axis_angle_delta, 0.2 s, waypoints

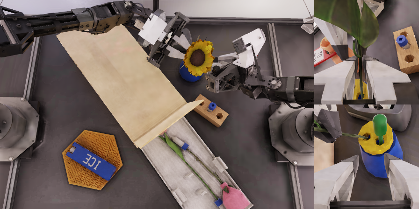R 164 -162 160, 61 55 -58, 55 -81 -19, 30. L 175 -103 185, -41 -84 -35, -71 54 -46, 5. Camera -148 -5 773, 30 0 -95, 1 -100 1

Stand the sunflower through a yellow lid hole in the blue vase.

right position: 0.0 0.0 0.0; rotation: 0.63 -0.74 0.22 0.2
left position: -0.4 0.1 0.0; rotation: -1.00 -0.09 -0.03 0.7; gripper: 0.0
